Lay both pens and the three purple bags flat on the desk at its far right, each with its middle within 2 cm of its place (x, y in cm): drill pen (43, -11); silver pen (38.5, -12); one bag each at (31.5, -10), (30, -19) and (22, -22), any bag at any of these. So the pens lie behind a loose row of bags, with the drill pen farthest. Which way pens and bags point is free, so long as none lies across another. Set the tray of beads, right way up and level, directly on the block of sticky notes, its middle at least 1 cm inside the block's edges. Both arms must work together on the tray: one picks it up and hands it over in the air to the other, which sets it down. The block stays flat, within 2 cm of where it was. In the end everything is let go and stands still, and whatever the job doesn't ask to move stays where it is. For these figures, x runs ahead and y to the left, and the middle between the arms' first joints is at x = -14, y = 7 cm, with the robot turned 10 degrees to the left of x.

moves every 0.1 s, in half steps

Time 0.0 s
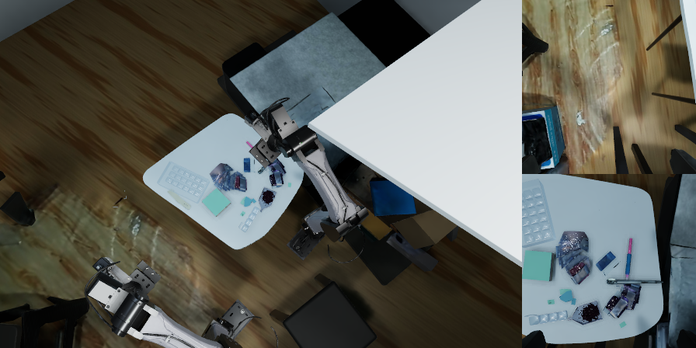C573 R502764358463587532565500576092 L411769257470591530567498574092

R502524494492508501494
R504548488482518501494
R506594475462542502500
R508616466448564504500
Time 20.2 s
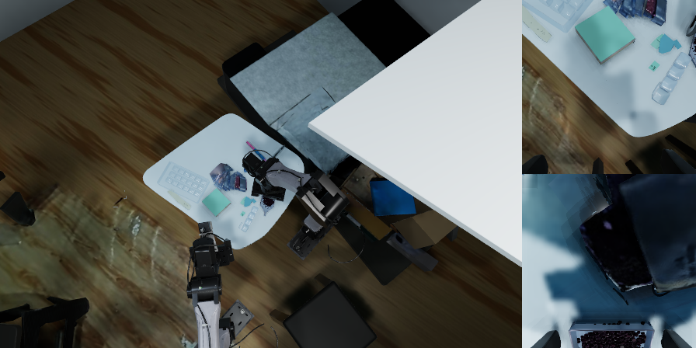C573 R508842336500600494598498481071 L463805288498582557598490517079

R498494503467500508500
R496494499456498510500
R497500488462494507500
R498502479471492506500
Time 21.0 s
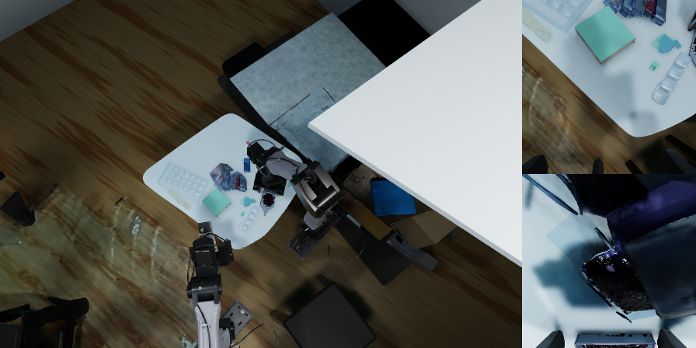C573 R508842338497598480598499480064 L463805288498582557598490517079

R500498483484498501494
R499498487487498501494
R500498490493500500494
R502498494496500499494
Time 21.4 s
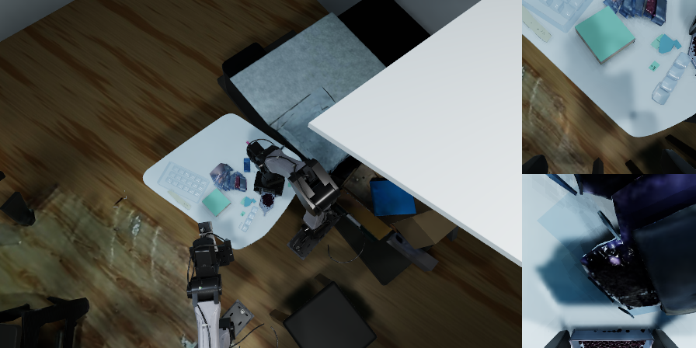C573 R508842337496597475598499481056 L463805288498582557598490517079

R502498497498500499494
R503500500500500500494
R502500501500500500495
R500500503501500498495
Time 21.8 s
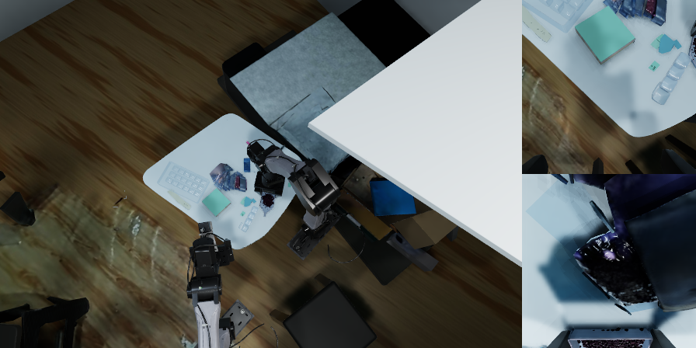C573 R508842336496596474598499482054 L463805288498582557598490517079

R500500503501500498507
hold
hold
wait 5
R500488500 L513504517504502501500
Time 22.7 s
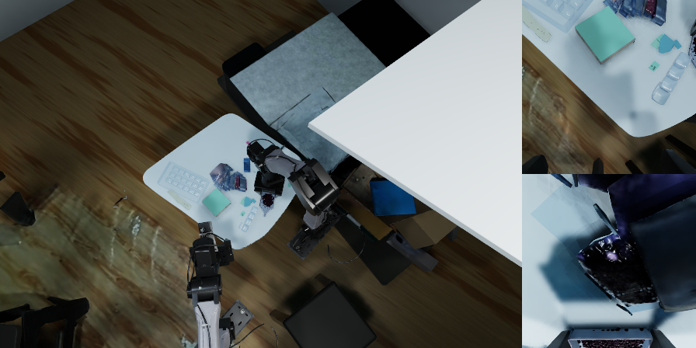C573 R508842336496596474598499482054 L463805288498582557598490517079

R500476500 L527506534510506503500
R500454500 L549516573522514507500
R501436498 L560530601533516509500
R484416498503498502500 L551546609539516511500
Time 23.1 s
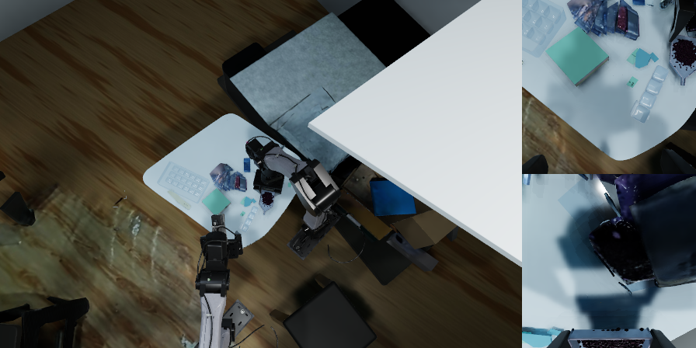C573 R507837337497596473598498482054 L472808297504577563600492504079

R467404498503494502500 L538546614546514511500
R431420496502490501500 L518532605546508511500
R407442492498488499500 L510522594545508510500
R404472489495488496500 L506506574537506510500
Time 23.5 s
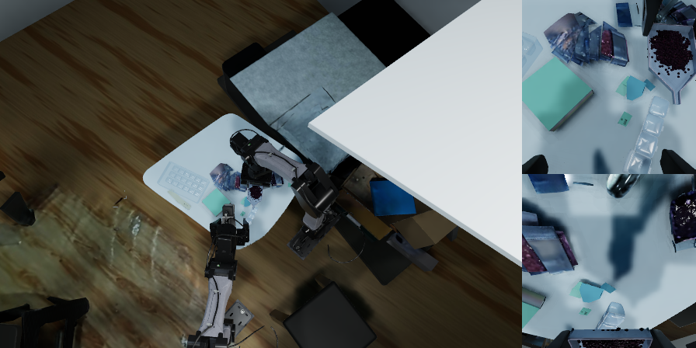C573 R494824340496597477600501490054 L476818310505568573600495498079

R410492491493492492500 L502502556531506508500
R427502491494496495500 L500494534522504507500
R436502493497498498500 L499496519515502506500
R456504493 L497500508509500504500
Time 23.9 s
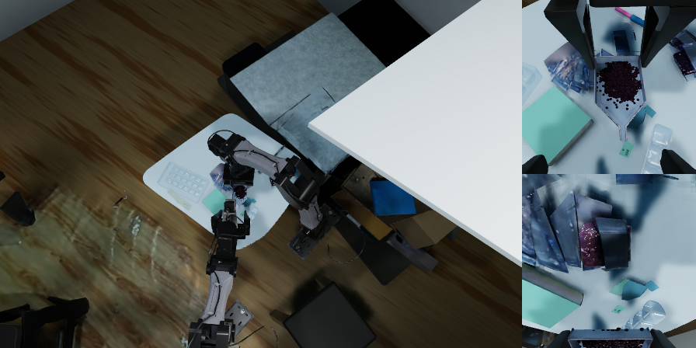C573 R481824340500597476600499496054 L477816316506560580600496495079

R467504491 L497508500
R481504491 L495514496
R490502493 L496516495
R493500492 L496514495
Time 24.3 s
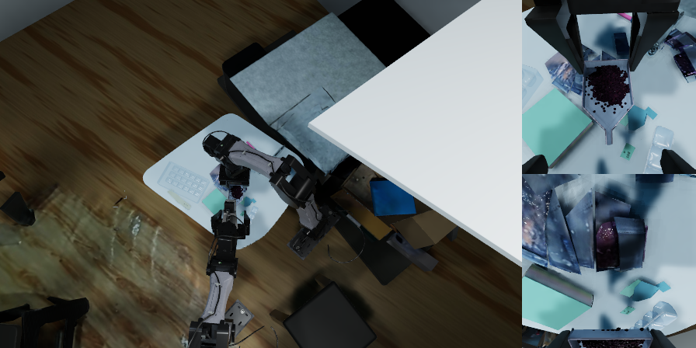C573 R479825340501597476600498496054 L476817316505559581600497495079

R495500494 L498506499
R495500494
R495500494
R495500494
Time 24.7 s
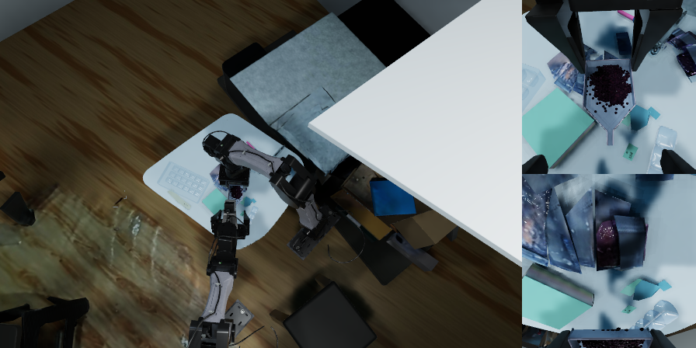C573 R479825340500597476600498495054 L476817316504558581600498496079

R496500495
R498500496 L500504497
hold
hold
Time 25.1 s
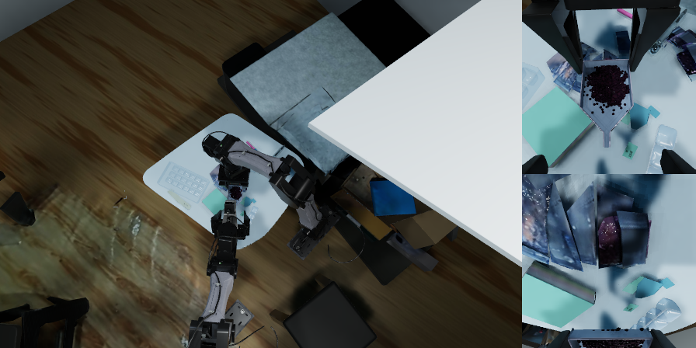C573 R478825339500597475600499494054 L476818316504559581600498496079

hold
hold
L502508521
L503516540500498500500
L505522558
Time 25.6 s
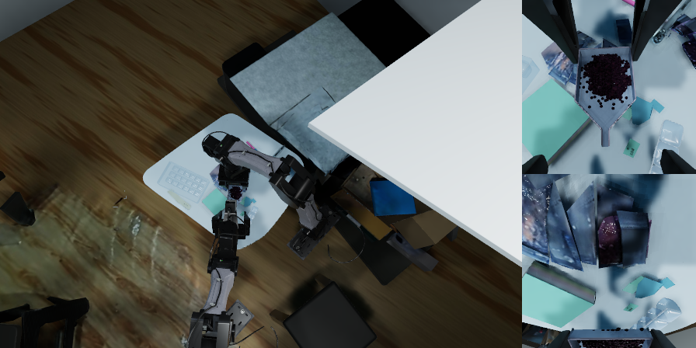C573 R478825339500597475600499494054 L476824317504563578600499496079

L506502574507496500500
L506482576514496498500
L505476571517496497500
L503478554514496498495
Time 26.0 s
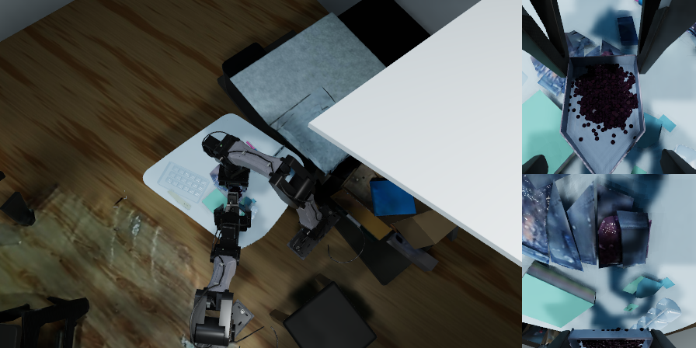C573 R478825339500597475600499494054 L477828323503563578600499496079

L501478546511498498495
L503472537510498497494
L502470531510498497494
L501470526510498497494
